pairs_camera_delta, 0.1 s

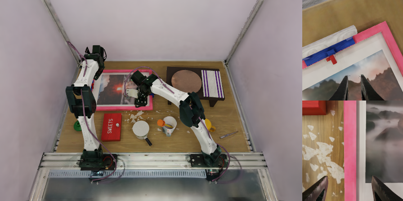R -85 13 994, -37 46 80, 0 -87 50, 44. L -358 -162 1032, -41 16 90, 41 -85 34, 7. Camera 950, 0 -51 -86

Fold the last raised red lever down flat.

R: position x=+3 y=+4 z=+1 rotation rx=-0.3 ry=+1.0 rz=-0.8 grip=+1 | L: position x=+4 y=+10 z=+24 rotation rx=+0.6 ry=-9.0 rz=-15.4 grip=-7
